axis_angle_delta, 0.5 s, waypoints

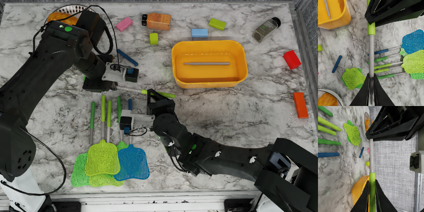R 314 3 139, 89 35 -28, 32 -5 95, 12. L 343 110 136, -4 -36 -93, -98 21 -4, 8. Camera 6 -4 850, 36 -2 -93, -2 -100 2

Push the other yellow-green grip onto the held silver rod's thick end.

right position: -0.1 0.5 0.2; rotation: 0.39 -0.20 0.90 1.4; gripper: 0.8
left position: -0.6 -2.8 0.5; rotation: -0.66 -0.26 -0.70 1.7; gripper: 0.0
